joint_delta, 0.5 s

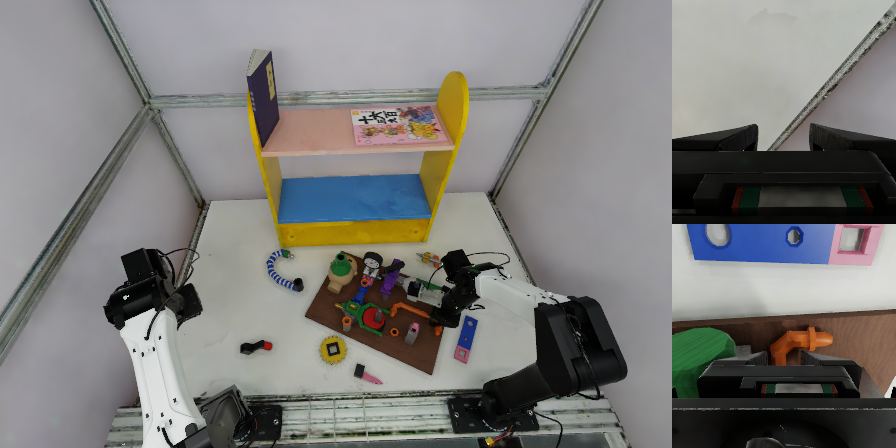R joints 11 88 47 -45 -15 -51, 237 -216 31, 2 27 -96, -88 46 11, 32. L joints 28 62 68 -72 -2 1, 197 415 219, 36 22 -91, -47 88 3, 38. Camera -118 62 877, 65 -1 -76, -3 -100 -2

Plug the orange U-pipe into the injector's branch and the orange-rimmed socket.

R500498500513501502499 L500500500500500500499
